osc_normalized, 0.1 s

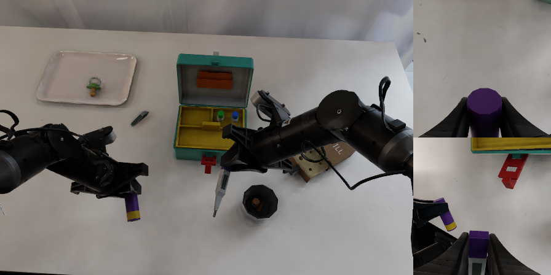R 251 -27 179, 0 66 -75, -7 -75 -66, 17. L 219 179 88, 4 -38 -93, 13 -92 38, 26. Camera 6 10 693, 50 2 -87, 5 -100 1

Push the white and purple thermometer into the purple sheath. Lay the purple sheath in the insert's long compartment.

[0.000, 0.000, 0.000, 0.000, 0.000, 0.000, 1.00, 0.000, 0.000, 0.000, 0.000, 0.000, 0.000, 1.00]
